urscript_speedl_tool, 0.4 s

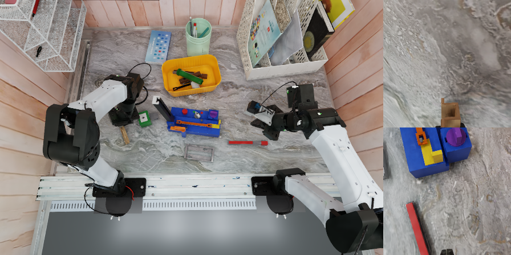R 216 681 229, -53 82 22, 38 0 93, 0. L -291 769 259, -39 90 -19, 82 43 38, 12. Camera 808, -1 95 30, 100 1 0

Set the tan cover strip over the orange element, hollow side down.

speedl(in_tool([0.000, 0.000, 0.000, 0.00, 0.00, 0.00]), a=5) # right
rq_move(255) # right
speedl(in_tool([-0.001, 0.000, 0.000, 0.00, 0.00, 0.00]), a=5) # left
rq_move(235) # left
